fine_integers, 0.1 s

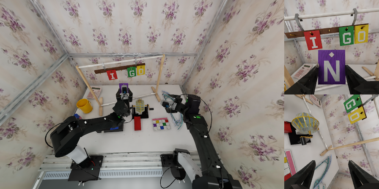R 326 -244 270, 77 51 -37, 56 -26 79, 79. L 402 60 301, 98 15 13, 17 -98 -11, 63. Camera -56 -60 791, 64 -2 -77, -2 -100 1
32601,-24422,27006,16862,17395,15976,7919,40163,6040,30062,-19478,-459,-22037,6303

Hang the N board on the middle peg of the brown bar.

31798,-23889,27369,16469,17708,16120,8038,41620,5974,34240,-17706,-1895,-23347,5228
